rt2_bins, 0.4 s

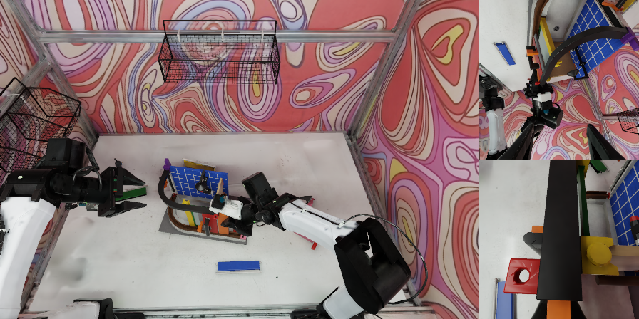R 260 -19 112, 12 71 -69, 99 -15 2, 11. L 249 188 293, 32 -67 -67, 94 17 28, 51. Camera -120 -59 872, 64 -1 -77, -1 -100 0

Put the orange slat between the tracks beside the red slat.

0 128 131 128 127 128 128 228 128 128 128 128 128 128 104
